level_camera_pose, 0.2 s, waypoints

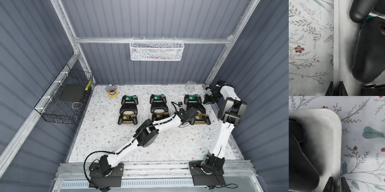R 521 817 603, -20 96 21, 98 21 -1, 11. L 314 817 479, 32 72 62, 92 -40 0, 8. Camera 867, 0 77 64, 100 0 0
R630704401480596521598521499011 L579704370532572562592460500008

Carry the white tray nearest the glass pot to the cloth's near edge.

R630705397480595523598520500000 L579704365533571562591458500000
